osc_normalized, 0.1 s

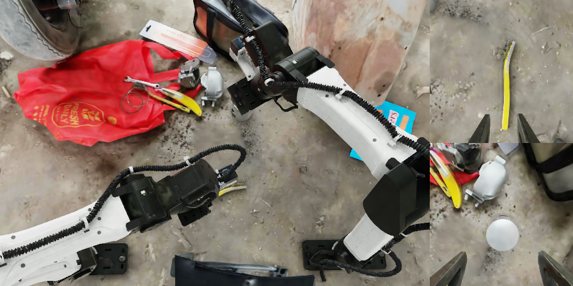R 374 -79 132, 30 19 -94, 52 -85 -1, 80. L 138 33 98, 19 -41 -89, -90 -43 0, 30. Camera 32 38 834, 29 -5 -96, -2 -100 4

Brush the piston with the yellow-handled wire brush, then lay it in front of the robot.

[0.000, -0.002, 0.000, 0.001, -0.001, -0.008, -0.71, 0.001, -0.003, 0.001, 0.000, 0.000, 0.000, 0.36]
